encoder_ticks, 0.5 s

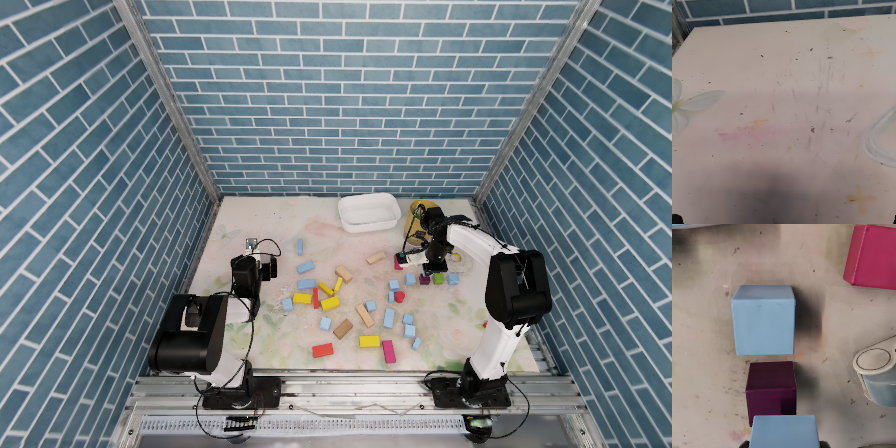R joints 9 108 79 -58 1 -81, 351 -250 74, 5 -1 -100, 100 0 5, 29. L joints -1 87 21 43 -9 3, 381 320 97, 91 13 -40, 9 -99 -11, 94. Camera -122 62 884, 64 -1 -77, 0 -100 1
2147,3274,2941,1387,2059,1129,29,2035,3041,2285,2534,1949,2081,94

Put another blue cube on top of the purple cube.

2155,3295,2937,1388,2053,1136,15,2035,3041,2285,2534,1949,2081,94
